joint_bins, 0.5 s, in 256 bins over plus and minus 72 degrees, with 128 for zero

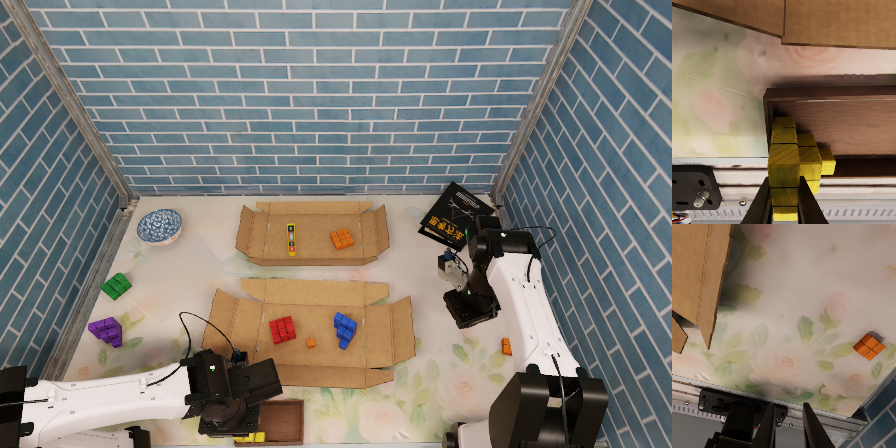R joints -5 82 76 -85 0 -25, 230 -326 168, -2 0 -100, 34 -94 -1, 19. L joints -70 76 46 -61 0 -70, 70 120 58, 0 0 -100, 1 -100 0, 17. Camera -119 -62 895, 64 -1 -77, -1 -100 0

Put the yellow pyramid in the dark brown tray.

128 128 128 128 128 128 55 129 128 128 128 129 129 91
